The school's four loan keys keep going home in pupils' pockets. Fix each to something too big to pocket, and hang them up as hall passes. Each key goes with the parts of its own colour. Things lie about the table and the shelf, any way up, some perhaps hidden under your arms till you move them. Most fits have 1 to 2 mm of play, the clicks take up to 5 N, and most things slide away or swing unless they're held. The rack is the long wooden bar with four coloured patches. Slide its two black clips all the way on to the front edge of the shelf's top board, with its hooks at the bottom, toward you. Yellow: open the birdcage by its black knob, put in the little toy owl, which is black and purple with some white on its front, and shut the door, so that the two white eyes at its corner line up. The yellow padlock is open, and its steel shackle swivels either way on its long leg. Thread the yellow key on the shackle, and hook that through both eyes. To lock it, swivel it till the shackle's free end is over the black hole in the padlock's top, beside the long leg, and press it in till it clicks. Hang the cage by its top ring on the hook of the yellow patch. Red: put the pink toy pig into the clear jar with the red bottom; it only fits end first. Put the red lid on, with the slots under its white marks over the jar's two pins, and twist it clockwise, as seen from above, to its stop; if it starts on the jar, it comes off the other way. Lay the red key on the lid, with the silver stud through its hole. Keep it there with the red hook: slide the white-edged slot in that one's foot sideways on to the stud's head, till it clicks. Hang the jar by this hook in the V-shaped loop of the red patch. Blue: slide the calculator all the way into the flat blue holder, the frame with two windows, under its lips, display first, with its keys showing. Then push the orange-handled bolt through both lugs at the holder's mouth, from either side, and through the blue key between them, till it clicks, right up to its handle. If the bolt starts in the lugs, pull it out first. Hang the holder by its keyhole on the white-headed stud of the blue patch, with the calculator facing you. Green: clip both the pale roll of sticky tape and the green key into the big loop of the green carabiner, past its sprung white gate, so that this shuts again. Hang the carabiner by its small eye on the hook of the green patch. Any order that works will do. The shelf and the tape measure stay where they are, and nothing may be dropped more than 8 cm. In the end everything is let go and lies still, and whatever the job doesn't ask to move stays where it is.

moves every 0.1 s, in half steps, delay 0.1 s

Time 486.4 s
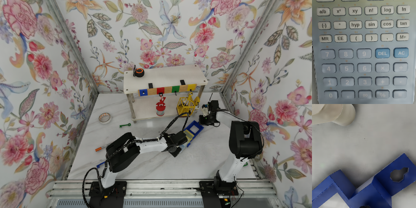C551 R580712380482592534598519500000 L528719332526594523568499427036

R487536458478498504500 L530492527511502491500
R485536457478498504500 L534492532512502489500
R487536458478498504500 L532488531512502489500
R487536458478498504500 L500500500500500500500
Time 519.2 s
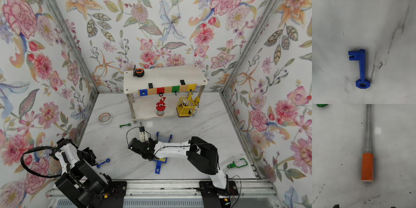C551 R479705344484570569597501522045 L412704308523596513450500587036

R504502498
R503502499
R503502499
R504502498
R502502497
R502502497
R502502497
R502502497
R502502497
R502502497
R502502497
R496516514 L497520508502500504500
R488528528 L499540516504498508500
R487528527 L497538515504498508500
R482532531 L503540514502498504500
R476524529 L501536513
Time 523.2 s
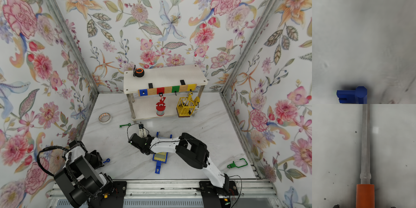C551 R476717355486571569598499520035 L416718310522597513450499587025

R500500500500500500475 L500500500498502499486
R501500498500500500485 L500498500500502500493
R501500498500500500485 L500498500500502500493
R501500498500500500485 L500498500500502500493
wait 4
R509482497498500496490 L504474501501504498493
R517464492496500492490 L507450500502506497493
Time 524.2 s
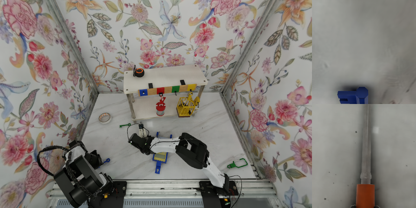C551 R476717355486571569598499520016 L416718310522597513451500587007

R513440487497500493490 L500438529516518501493
R509418482498498496490 L492438559529530507493
R501398477502492504490 L503454582539546507493
R492384476505486511490 L513468593544556505493
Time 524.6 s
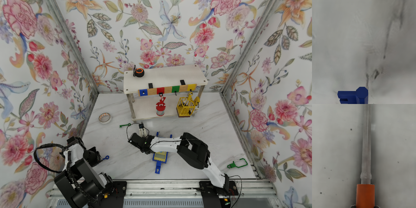C551 R478714354489573568598496521016 L416711314522596516460494592007

R515392469505480511490 L525474600549564506493
R547416462502478504490 L530474611554570505493
R592440470503472502490 L539470615559574505493
R610452482502466504490 L543468615563576503493
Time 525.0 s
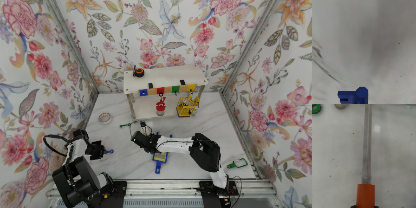C551 R483703349482572567596497529016 L421709325530593523492478597007

R623466493504456505490 L552466609565576503493
R616470503504450508490 L557464605567576501493
R604472499505440511490 L566460599568576499493
R594472495507434512490 L572458598570576499493
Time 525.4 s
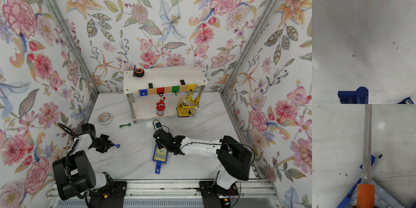C551 R508702347473575561590497544016 L431708336542586529528457586007

R592474491507430512490 L577458590567572497493
R591476486508428510490 L580458582565570495493
R591482482508424510490 L572458572562560493493
R591486474506420509490 L563456564558554493493
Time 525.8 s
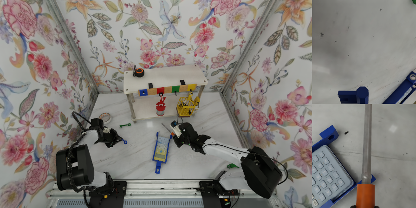C551 R530701349458574553578499563016 L444707345555578530554439558007

R595496465503418507490 L558456558556548492493
R596500453499416504490 L559456556556546492493
R587502445498414506490 L562456551555546489493
R578498448502412508490 L563454546555546489493
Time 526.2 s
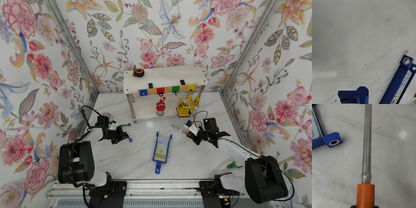C551 R553701350447574541559498580016 L453705348565571528563430533007

R553514456502420511490 L564452545557546487493
R536532464503432514490 L565452543558546485493
R492548461499448516490 L566452539558546485493
R461554462496462517490 L568450535557544483493
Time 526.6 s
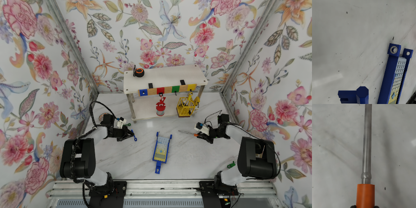C551 R567707350439575523533498594016 L462704350573564523565424506007

R455528470497476515490 L568448531557544483493
R462510475497486515490 L569448529558544481493
R474494481497494515490 L569448526559544479493
R479492481496496514490 L568448524559544477493
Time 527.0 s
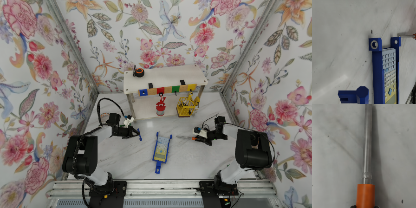C551 R564713348436575517522497598016 L472702351580557517559422480007

R478492476493496514490 L567446518559544477493
R479492474491496513490 L567444518560544475493
R481494478492498512490 L565444514561544473493
R485494483492498509490 L563446513561544473493
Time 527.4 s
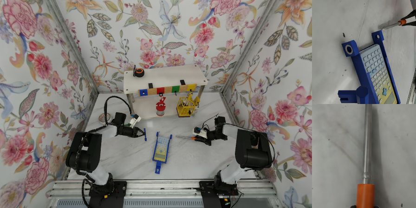C551 R563713347434573517521497598016 L482700350587549509547424456007

R490496486494498506490 L562446512561542473493
R496496492 L560446511562540472493
L560448511563540470493
L558452510563540470493
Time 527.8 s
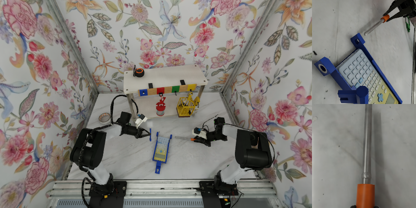C551 R562712345431571514520500598016 L490698348591542500531432434007

L558456514563538470493
R502500504 L558456514565538471493
R502500504 L556462518568536470493
R502500504 L556464520568536470493
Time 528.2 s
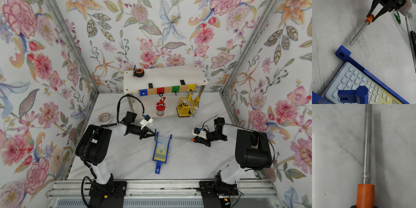C551 R562712345431571513520501598016 L498698348593536492514445418007

R502500504 L557474523567532472493
R502500504 L558478529564530475493
R502500504 L560484533562528476493
R502500504 L561488535562528476493
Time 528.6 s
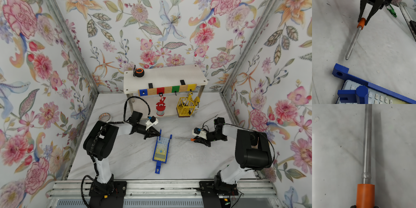C551 R562712345431571513520501598016 L506700349593533485498464407007

R502500504 L563492539562526476493
R502500504 L563496539560526478493
L546486533549520480493
L527476525538512482493
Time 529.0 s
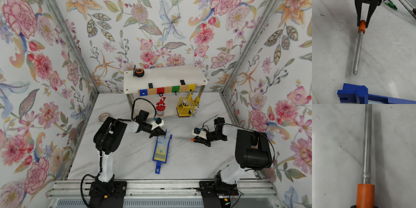C551 R562712345431571513520501598015 L515704353593532480485483403007

L511472517526506486493
L506472516520504487493
L506474516518504488493
L506474516518504488493
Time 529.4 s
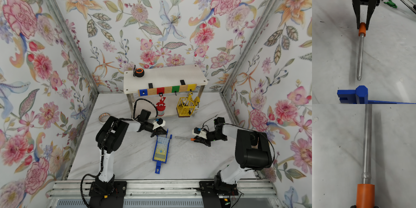C551 R562712345431571514520500598015 L517704354593531479482491402007

L506474513515502488493
L505476511511502491493
L504482505506502492493
L502486501
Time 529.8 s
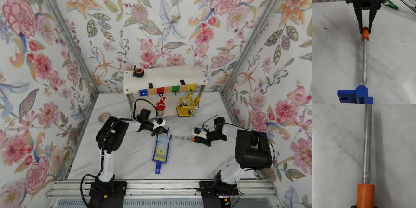C551 R562712345431571514520500598015 L518703355594529481480498402007

L503490499
L500494500
hold
hold
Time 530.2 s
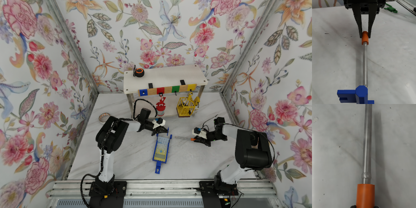C551 R562712345431571514520500598015 L518701355594527480479499402007

hold
R497506505500502500490 L502506501502500501493
R492510509503502499490 L505510503504500498493
R486514507 L506520502
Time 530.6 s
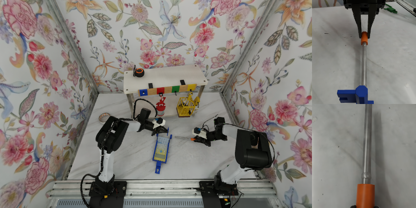C551 R562712346431571514520499598015 L518701355594527480479499402007

R482516502 L506528502
R482520495 L505540496
R483524489492502502490 L502546494
R486520488492502502490 L501540491495500504493
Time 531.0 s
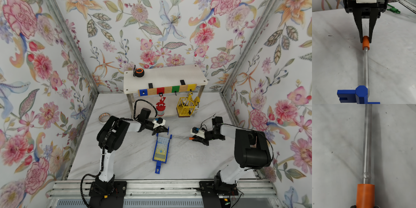C551 R559713348431571515519497598015 L519702357595526481480503402007

R492514490493504500490 L503538488493500503493
R495510489493504500490 L506538484492500504493
R496510488493504500490 L507538483492500504493
R497508486494502501490 L505538482494500506493
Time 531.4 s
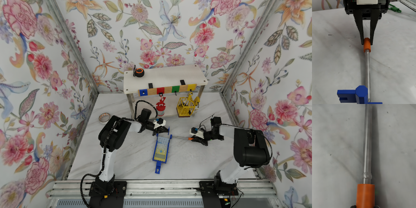C551 R558714348431571515519498598015 L520704357595525481480503402007

R497508486 L504536483494500506493
R498506489 L506536484494498506493
R497502493 L503536485493498507493
L500536486493498507493
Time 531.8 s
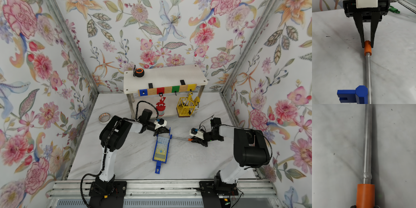C551 R558715346431571514520500598015 L522704356595525480479503402007

L496536488493498507493
L494536491493496507493
L495536489493496507493
L495536489494496508493
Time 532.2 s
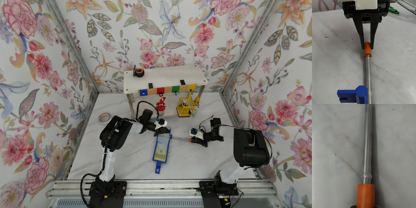C551 R558716346431571514520501598015 L522704356595524480478502402007

L496532492496496507493
L499520497
L499508502
hold
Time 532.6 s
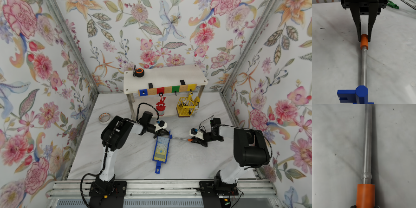C551 R558716346431571514520501598015 L521708354594527480480499402007

hold
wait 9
R499498502500502500490
R495498504
R492500504
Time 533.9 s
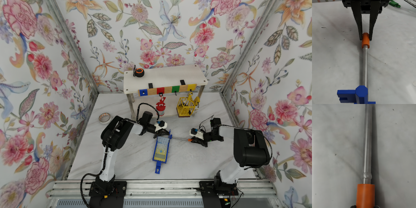C551 R558715346431571514520500598015 L521708354594527481480499402007

R492500504
R491500503
R491500503
R489500502
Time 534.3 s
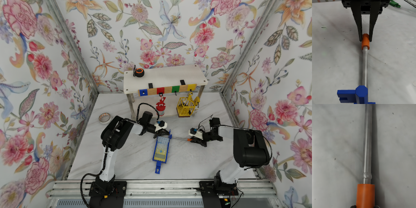C551 R556715346431571514520500598015 L521708354594527481480499402007

R489502502
R493502503
R493502503
R495502504
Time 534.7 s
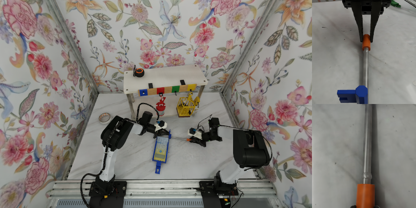C551 R555715346431571514521501598015 L521708355594527481480499402007

R495502504
R495502504
R495502504
R500500500
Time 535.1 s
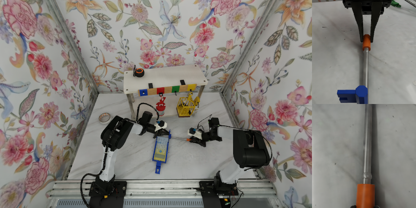C551 R555715346431571514521501598015 L521708355594527481481499402007

L504498498
L504498498
L504498498
R508500496 L498500499
R514498490500498500490 L496500499
R513498492 L494500498
R518498491 L493500500
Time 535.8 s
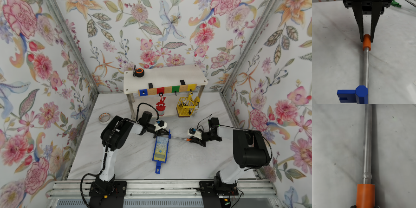C551 R555715346431571514520500598015 L521708355594527481481499402007

R522498493 L489500502
R523496494 L486500503
R522494496 L487498501
R522494496 L490498501
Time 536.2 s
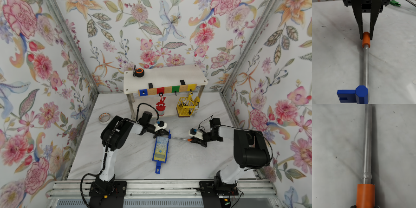C551 R557715346431571514520500598015 L521709354594527481480500402007

R522492500499502502490 L492498502
R516492501 L492498502
R512492503 L492498502
R508492503 L492498504
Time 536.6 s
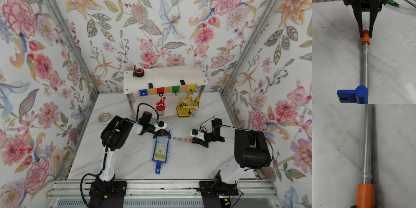C551 R559715345431571514520500598015 L521709354594527480479500402007

R508492503 L492498504
R507492504 L495498504
R508492503 L498498503
R507492504
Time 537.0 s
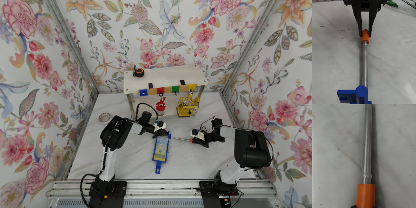C551 R559715345432571514521500598015 L520709354594526480479499402007

R503494502
R500496500
hold
hold
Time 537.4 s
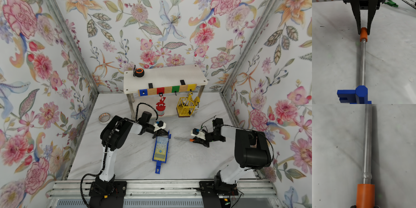C551 R560715345432571514521500598015 L520709354594527480479499402007

hold
L501498503
hold
hold
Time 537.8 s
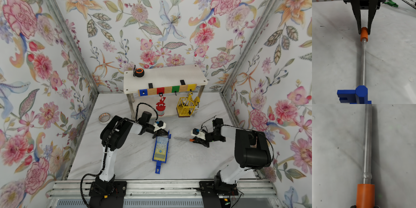C551 R560714345431571514521500598015 L520709354594527480479498402007

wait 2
R494502506 L501498503502496501493
R489502512500498500490 L501496506
R489502512 L499498504
R486506510 L503500502
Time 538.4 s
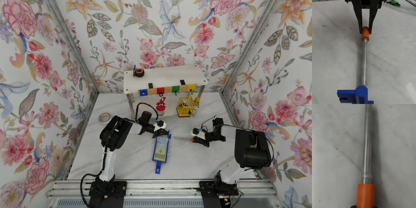C551 R560714346431571515521499598015 L520708355594528481480499402007

R482512505497496501490 L506502499
R483514503 L506502499
R484514506 L507502497
R483512508497498501490 L505502496
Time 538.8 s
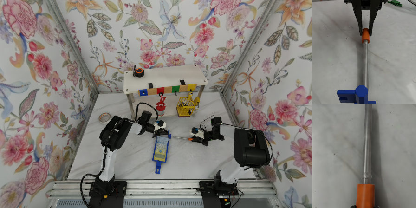C551 R558714347431571514519499598015 L520708355594528482481500402007

R484510509 L505502496
R489510505 L502502497
R493510503 L503502495
R494510501 L502504497
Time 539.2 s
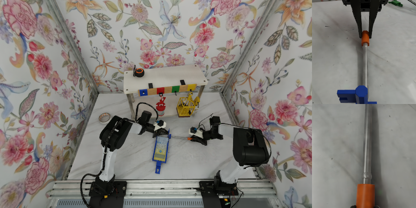C551 R557714348430571513517499598015 L520708356594528482482500402007

R494510501 L502504497
R494510501
R496508499 L501504498
R497504501 L499504497
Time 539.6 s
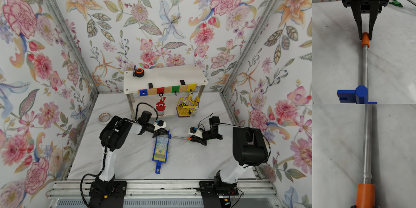C551 R556715348430571512518500598015 L520708356595527483482500402007

L499504497
L499504497
L501504498
L501504498
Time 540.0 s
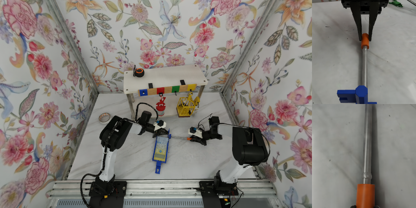C551 R556715348430571512518500598015 L520708355595527483482500402007

hold
hold
hold
hold
R499500497
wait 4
R498502499
R494502501
R494502501
R494502501
R494502501
R492502502
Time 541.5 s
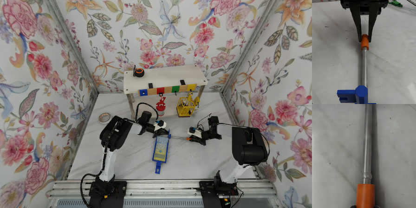C551 R555715348430571512517500598015 L520708355595527482482500402007

R490502501
R490502501
R493502500
R493502500
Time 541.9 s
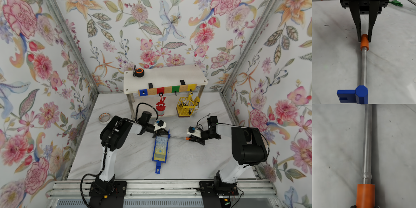C551 R554715348430570512518501598015 L520708355594528482482499402007

R500500500
R500500500500500500490
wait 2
R495500504
R488500507500502500490
R484500509
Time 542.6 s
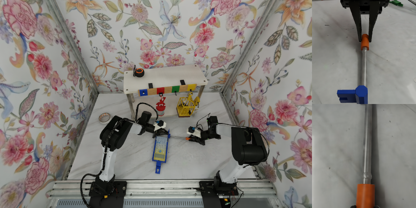C551 R554715348430570512518502598015 L520708355595528483482499402007

R481500511
R476500511 L502498497
R475500512 L505496496
R473498511507498500490 L507496493
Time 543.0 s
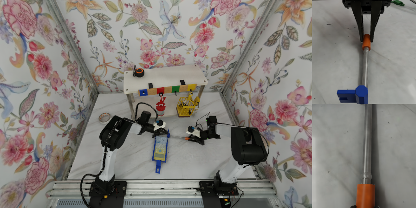C551 R553715349430571512521504598015 L519708356595528484483499401007

R469498511507498500490 L508498491
R500500500500500500490 L509498489
R500500500 L513496487
L514498486
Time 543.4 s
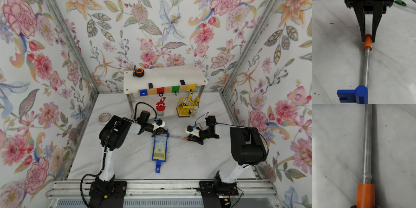C551 R552715349431571512522504597015 L518708357595528485484499401007

L514496486
L514496486
R502500497503496499490 L512496486
R507500493506492499490 L512496486
R513500492507492500490 L512496486
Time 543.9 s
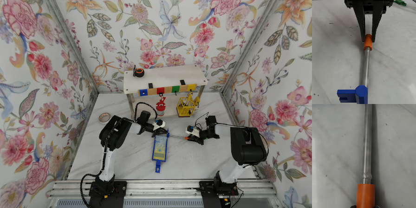C551 R553715349431571512522504598015 L518708357595528484484499401007

R514498493507492500490 L511498488
R514498493504494501490 L506498492
R514498493504494501490 L502498497
R512498493504496501490
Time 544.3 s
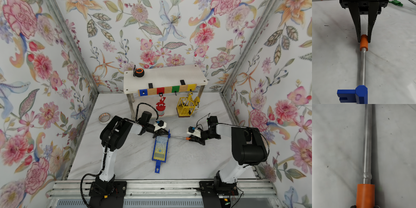C551 R555716349431571512519501598015 L520708355594528482482499402007

R508496496 L495498504
R503496495 L494498506
R503496495 L494498506
R503496495 L494498506
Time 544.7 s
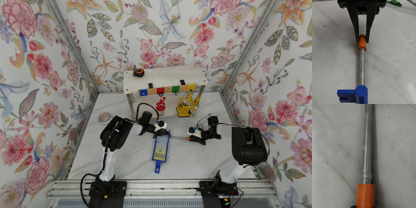C551 R555716349431571513517499599015 L521708355594528482481499402007

R503496495 L495498504
R502498497 L496498502
R502498497
hold
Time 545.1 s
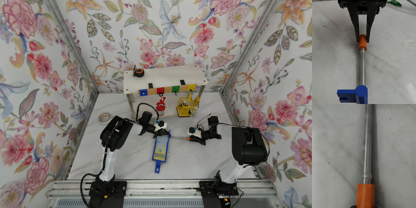C551 R555715348430571512517499599015 L521708355594528482481499402007

hold
hold
hold
hold
